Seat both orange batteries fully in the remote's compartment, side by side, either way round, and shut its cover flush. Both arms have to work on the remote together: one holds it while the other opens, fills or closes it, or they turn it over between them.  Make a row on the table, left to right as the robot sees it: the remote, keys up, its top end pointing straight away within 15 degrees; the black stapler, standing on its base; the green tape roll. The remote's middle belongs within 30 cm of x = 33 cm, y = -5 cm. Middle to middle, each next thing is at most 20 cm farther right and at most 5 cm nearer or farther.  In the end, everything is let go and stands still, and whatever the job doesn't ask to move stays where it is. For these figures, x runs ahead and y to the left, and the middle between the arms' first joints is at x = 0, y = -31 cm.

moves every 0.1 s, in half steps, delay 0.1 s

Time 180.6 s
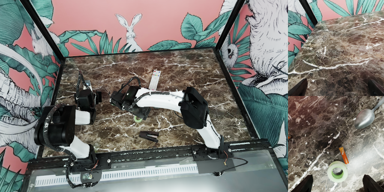C559 R490697349512594532587505452076 L414697380466541585594525525093

R504504478491504491500
R502504480491504491500
R502504480493504491500
R507504483493504491500
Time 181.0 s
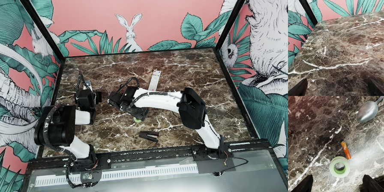C559 R487697347511595529587505451076 L414697380466541585594525525093

R513504485495504490500
R517502487495504490500
R517502489497502488500
R519502490497502488500
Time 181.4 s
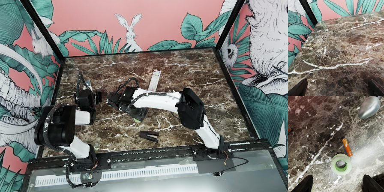C559 R486698346511595528586505450076 L414697380466541585594525525093

R517502491497502488500
R517502491497502490500
R514500495499500492500
R510500497
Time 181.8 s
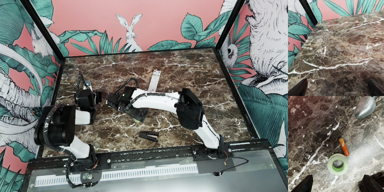C559 R488698345515595526586501449076 L414697380466541585594525525093

R504498498
hold
hold
hold
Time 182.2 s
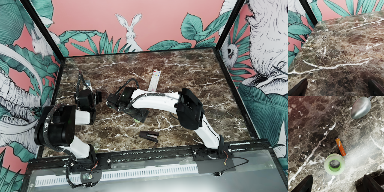C559 R489698344517595526586499449076 L414697380466541585594525525093

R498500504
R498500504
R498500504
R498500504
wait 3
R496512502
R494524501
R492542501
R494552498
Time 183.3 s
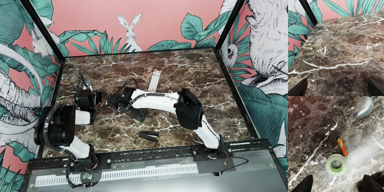C559 R488699345516595527586500449076 L414697380466541585594525525093

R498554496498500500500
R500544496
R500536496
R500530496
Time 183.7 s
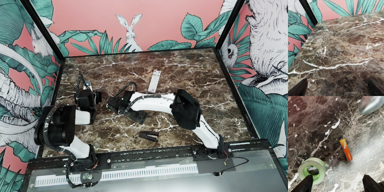C559 R487705345515595527586500450076 L414697380466541585594525525093

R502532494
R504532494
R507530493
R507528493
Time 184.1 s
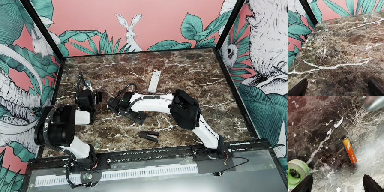C559 R486708345514595527586501450076 L414697380466541585594525525093

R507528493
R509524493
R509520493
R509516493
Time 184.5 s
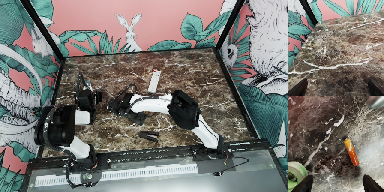C559 R486710346514595527586502450076 L414697380466541585594525525093

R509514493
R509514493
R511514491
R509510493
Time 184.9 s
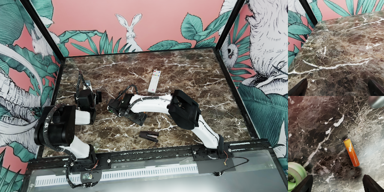C559 R486711345514595527586501450076 L414697380466541585594525525093

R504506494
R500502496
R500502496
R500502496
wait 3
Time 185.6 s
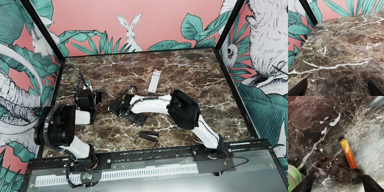C559 R487712345516595526586500450076 L414697380466541585594525525093

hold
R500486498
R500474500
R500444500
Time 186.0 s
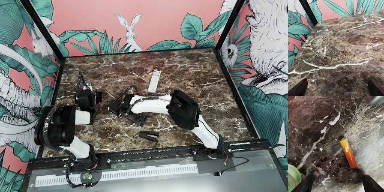C559 R487712345516595526586500450076 L414697380466541585594525525093

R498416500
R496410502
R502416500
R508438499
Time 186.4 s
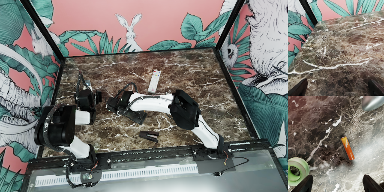C559 R486705345516595525586499450076 L414697380466541585594525525093

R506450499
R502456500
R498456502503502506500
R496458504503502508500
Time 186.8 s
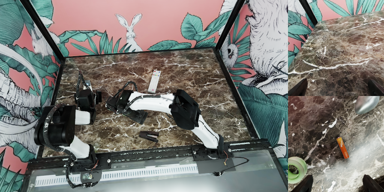C559 R488704344519595524586496449076 L414697380466541585594525525093

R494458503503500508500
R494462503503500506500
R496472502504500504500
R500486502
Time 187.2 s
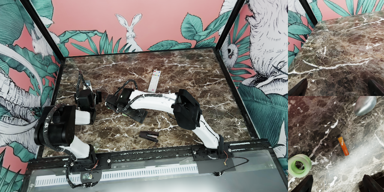C559 R487699344516595525586499449076 L414697380466541585594525525093

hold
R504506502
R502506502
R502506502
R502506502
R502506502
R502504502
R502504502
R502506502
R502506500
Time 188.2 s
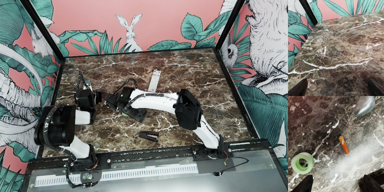C559 R487698344515595526586500449076 L414697380466541585594525525093

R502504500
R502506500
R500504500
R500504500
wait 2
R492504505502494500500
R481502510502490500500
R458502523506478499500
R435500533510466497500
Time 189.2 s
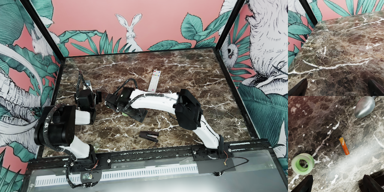C559 R486698345515595527587500450076 L414697380466541585594525525093

R422500540515456493500
R422500542515450489500
R437508537513454489500
R451514532511460489500
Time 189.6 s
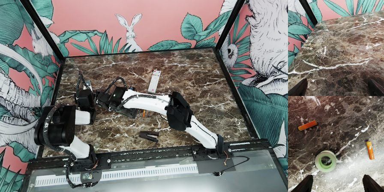C559 R473698351509593536594503467076 L414697380466541585594525525093

R476528520509472491500
R483534515506480495500
R487542509504488498500
R487540507502492500500
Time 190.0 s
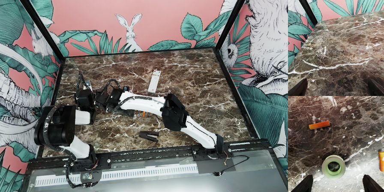C559 R471702353510591540598499479076 L414697380466541585594525525093

R485532507502494502500
R485528507502494502500
R488524505
R492520505
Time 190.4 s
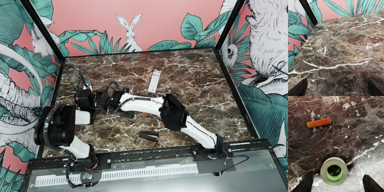C559 R470706354509591540598499480076 L414697380466541585594525525093

R492516503
R494514503
R496514504
R496514504
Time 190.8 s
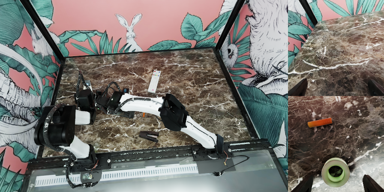C559 R470706354508591540598500480076 L414697380466541585594525525093

R496514502
R498510502
R498504502
hold
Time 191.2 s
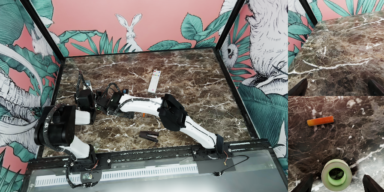C559 R469709354509591540598499482076 L414697380466541585594525525093

hold
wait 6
R500500500500496502500
R500504500502490502500
R500508500502480502500
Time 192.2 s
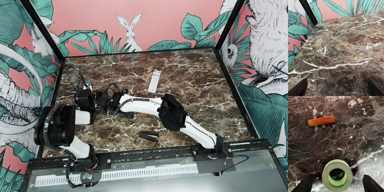C559 R469710354509591541599498483076 L414697380466541585594525525093

R494498501502472504500
R488490501501474506500
R486492499499476506500
R488494497498478506500
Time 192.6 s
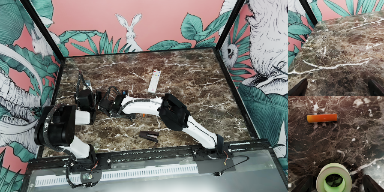C559 R470712355506590544600497493076 L414697380466541585594525525093

R490494495495482508500
R491494493493488507500
R489494491493492507500
R491494491491494507500
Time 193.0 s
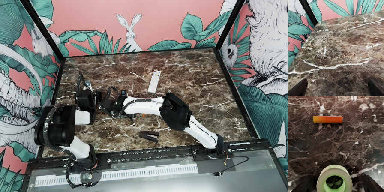C559 R470712355503589545600497500076 L414697380466541585594525525093

R493494491492496505500
R493494489492496505500
R493494487494498505500
R495494490494498505500
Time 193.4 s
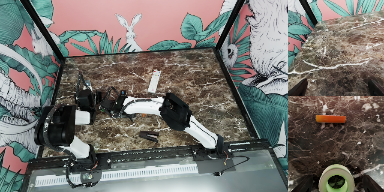C559 R469712355501590544600498501076 L414697380466541585594525525093

R499494494
R500494498
R500494500
R502492502
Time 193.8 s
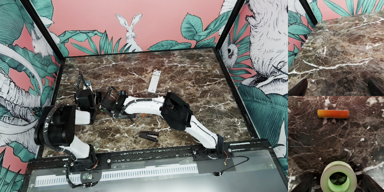C559 R468712354499591541600500502076 L414697380466541585594525525093

R502494502
R502494504
R502494504
R502494504
R502494502
R502494504
R500494504
R500496504
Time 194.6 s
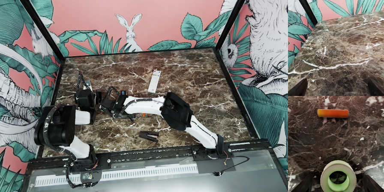C559 R469712353499591541600500502076 L414697380466541585594525525093

R500496502
R500496504
R500496504
R500496504
R500496502
R498496502502500500495
R498498502502500500495
R498500502500500500492
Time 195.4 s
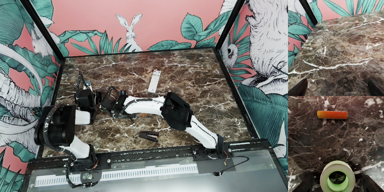C559 R469712354500591542600499502072 L414697380466541585594525525093

R498500502500500500492
R498500502500500500492
R498500500500500500492
R496500500500500502492
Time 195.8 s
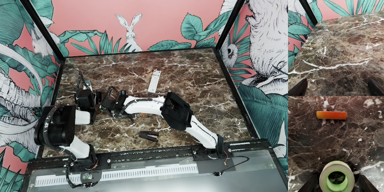C559 R469712354500591542600499502061 L414697380466541585594525525093

R496500502500500502492
R496500502500500502492
R496500500500500502492
R496500500500500500492
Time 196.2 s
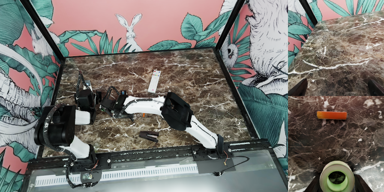C559 R469712354500591542600499502049 L414697380466541585594525525093

R498500500500500500492
R498502500500500500495
R502506498500500498495
R504490498500500498506
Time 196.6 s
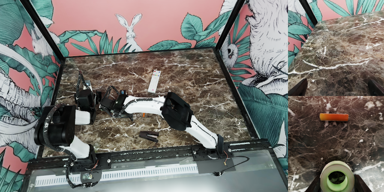C559 R468711354499591542600500502048 L414697380466541585594525525093

R504474500
R518444498
R530416497
R559420491
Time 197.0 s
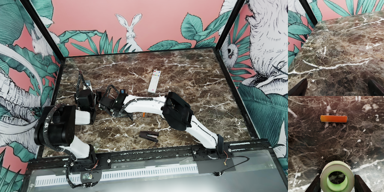C559 R469708354499591542600499502048 L414697380466541585594525525093

R579432487
R594460486
R593484490
R587500491
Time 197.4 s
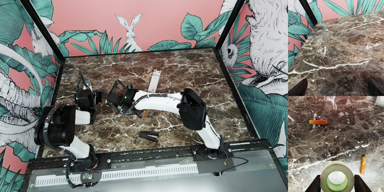C559 R481696351499591542600500502048 L414697380466541585594525525093

R587504491
R559500495
R554500497
R561504493
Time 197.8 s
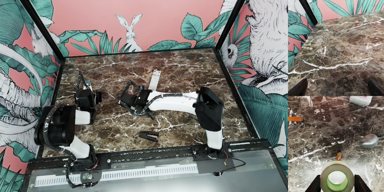C559 R494695349500591542600499501048 L414697380466541585594525525093

R583512489
R563508491
R559506493
R561510491
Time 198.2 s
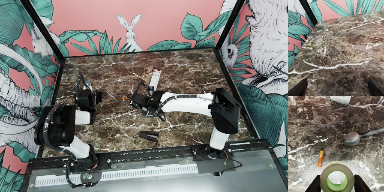C559 R506694348500590543600499501048 L414697380466541585594525525093

R584516485
R563512489
R559510489496496500500
R563516487
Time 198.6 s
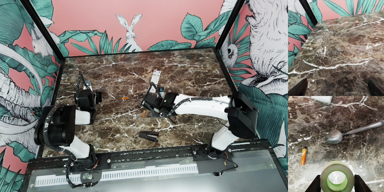C559 R518694347500590544600500501048 L414697380466541585594525525093

R584522481494496498500
R564518481494496498500
R560518483494494499500
R564524481494494498500
